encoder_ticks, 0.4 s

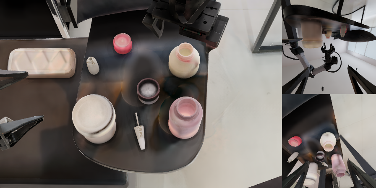R joints 11 112 78 -60 1 54, 337 -163 729, -5 -1 -100, -68 -73 4, 90. L joints 14 131 68 -64 78 -53, 322 138 729, 11 -98 -17, 99 11 -2, 91. Camera -5 9 1328, 40 -9 -91, -32 -95 -5
2176,3319,2937,1369,2054,2662,90,2208,3544,2823,1316,2937,1449,91

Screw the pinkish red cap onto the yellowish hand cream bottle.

2161,3316,2953,1368,2055,2620,92,2208,3544,2823,1316,2937,1450,92
